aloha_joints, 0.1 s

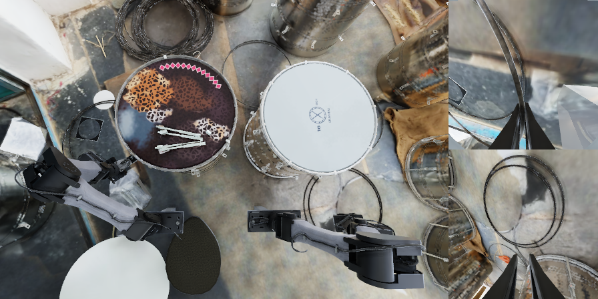R joints -94 108 36 5 -3 80, -8 -556 236, 4 -39 -92, -9 91 -39, 20. L joints 49 144 54 11 6 104, 224 472 89, 18 6 -98, -81 -55 -18, 7. Camera 148 4 1110, 17 -5 -99, 0 -100 5
[0.859, 2.522, 0.942, 0.192, 0.104, 1.816, 0.08, -1.647, 1.879, 0.628, 0.088, -0.061, 1.399, 0.22]

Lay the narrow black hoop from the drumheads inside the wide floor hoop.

[0.850, 2.617, 1.003, 0.107, 0.062, 1.830, 0.05, -1.647, 1.879, 0.628, 0.088, -0.061, 1.399, 0.21]
